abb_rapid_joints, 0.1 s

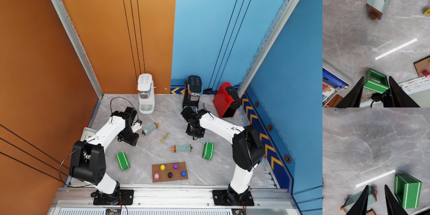R joints 32 107 81 -60 14 52, 328 -147 81, 20 -17 -97, -35 -93 9, 34. L joints -13 90 68 -67 1 16, 263 243 98, -1 -2 -100, -49 -87 2, 52. Camera -123 59 877, 64 1 -76, 1 -100 0
T_ROB_R: MoveAbsJ [32.4,106.6,81.3,-59.5,13.9,52.0], vmax, fine, tool0;
T_ROB_R: g_MoveTo 34.0;
T_ROB_L: MoveAbsJ [-13.4,90.0,67.9,-67.3,1.2,15.6], vmax, fine, tool0;
T_ROB_L: g_MoveTo 52.5;

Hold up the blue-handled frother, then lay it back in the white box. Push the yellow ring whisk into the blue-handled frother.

T_ROB_R: MoveAbsJ [36.7,109.5,88.5,-60.3,17.5,60.1], vmax, fine, tool0;
T_ROB_R: g_MoveTo 33.1;
T_ROB_L: MoveAbsJ [-6.9,88.8,66.4,-66.6,0.2,18.6], vmax, fine, tool0;
T_ROB_L: g_MoveTo 53.0;
